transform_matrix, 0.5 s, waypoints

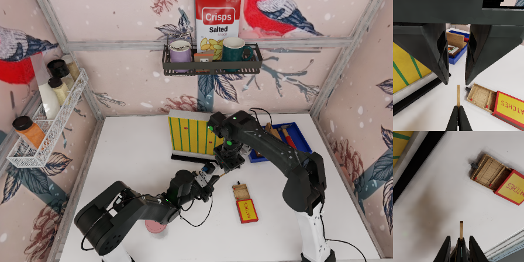R 324 -45 147, -5 7 -100, -83 -56 0, 24. L 298 -12 123, 55 -79 -29, -82 -57 0, 3. Camera -121 64 888, 65 0 -76, -2 -100 -1
right matrix: 0.559 -0.828 -0.049 0.324 -0.824 -0.561 0.071 -0.045 -0.087 0.001 -0.996 0.147; gripper: 0.024
left matrix: 0.165 -0.821 0.547 0.298 -0.238 -0.571 -0.786 -0.012 0.957 0.000 -0.289 0.123; gripper: 0.003

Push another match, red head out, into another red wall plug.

right matrix: 0.566 -0.824 -0.030 0.276 -0.823 -0.567 0.025 -0.099 -0.037 0.011 -0.999 0.165
left matrix: 0.154 -0.778 0.609 0.308 -0.169 -0.628 -0.760 -0.005 0.974 0.014 -0.228 0.141; gripper: 0.000
